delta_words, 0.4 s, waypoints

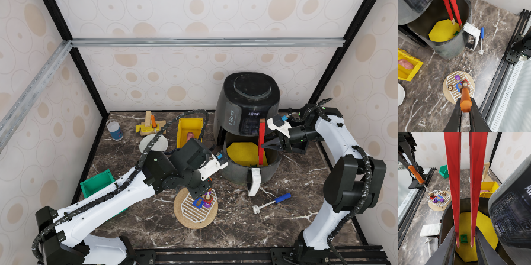R 244 643 477, -88 46 7, 8 0 100, 31. L 30 634 308, 48 84 26, 48 0 -88, 14. Camera 884, 0 78 63, 100 -1 0

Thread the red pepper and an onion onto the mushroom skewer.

R left 1 tipaway 0 close 1 L right 2 down 8 away 1 tipnear 1 close 14
